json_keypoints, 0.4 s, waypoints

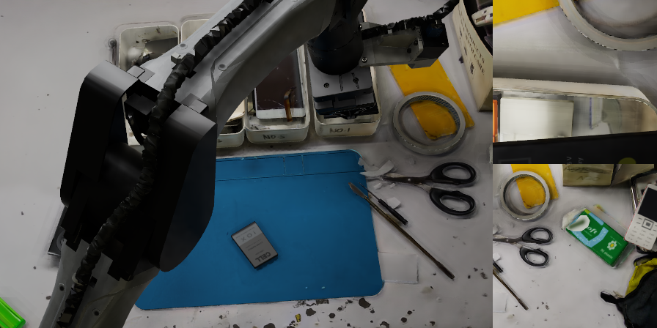R 272 -277 322, 48 0 -87, 0 -100 0, 93. L 444 -81 72, 17 -21 -96, -98 -8 -16, 70. Camera -4 5 704, 48 4 -88, 1 -100 -4
{"right": {"points": [213.9, -277.0, 426.8, 272.0, -220.5, 321.7, 272.1, -333.6, 321.9]}, "left": {"points": [423.6, -55.6, 187.8, 399.8, -84.5, 65.3, 488.3, -77.6, 79.5]}}

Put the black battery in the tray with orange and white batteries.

{"right": {"points": [213.8, -276.9, 426.9, 271.9, -220.4, 321.9, 272.0, -333.6, 322.0]}, "left": {"points": [434.9, -52.5, 204.4, 421.3, -82.2, 82.7, 496.9, -78.8, 97.8]}}
